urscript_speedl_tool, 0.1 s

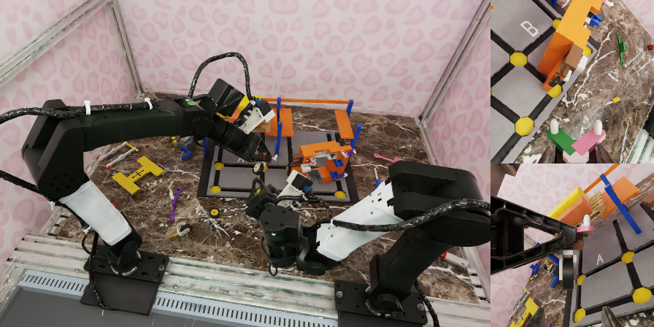R 46 577 455, -17 9 98, 73 68 7, 42. L 49 551 531, 74 67 9, 48 -43 -77, 32. Camera 746, 0 74 67, 100 0 0

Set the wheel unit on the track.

speedl(in_tool([0.001, -0.004, 0.052, 0.03, -0.01, 0.00]), a=5) # right
rq_move(147) # right
speedl(in_tool([0.000, 0.000, 0.000, 0.00, 0.00, 0.00]), a=5) # left
rq_move(255) # left
